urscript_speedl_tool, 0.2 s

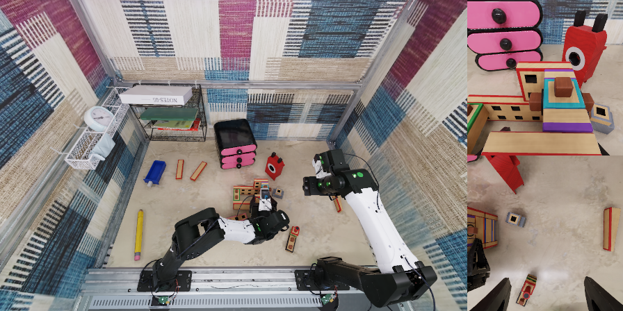R 319 679 386, 0 91 42, 100 0 1, 75. L 131 813 410, 2 29 96, 100 -1 -1, 63. Camera 911, 1 78 63, 100 -1 0

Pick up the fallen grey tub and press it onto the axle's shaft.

speedl(in_tool([0.000, 0.000, 0.000, 0.00, 0.00, 0.00]), a=5) # right
rq_move(44) # right
speedl(in_tool([-0.033, 0.000, 0.006, 0.00, 0.02, -0.01]), a=5) # left
rq_move(192) # left
